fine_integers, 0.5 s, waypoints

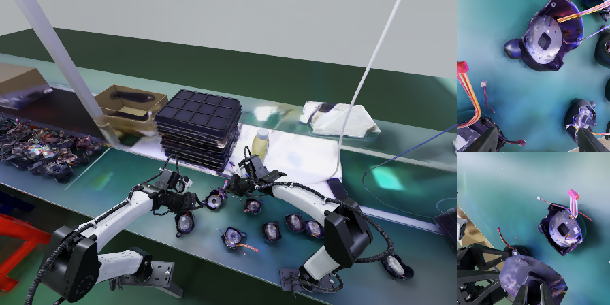R 289 6 155, 17 71 -69, 4 -70 -71, 11. L 229 145 103, 19 -56 -80, -4 -82 57, 66. Camera -118 -3 831, 68 1 -73, 4 -100 2
28939,550,15523,-23388,346,-2207,1094,22932,14455,10252,25236,238,2544,6562

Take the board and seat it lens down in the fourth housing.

28376,-469,17635,-19071,3391,-1256,1,25469,10198,14550,20335,-3196,4608,6558
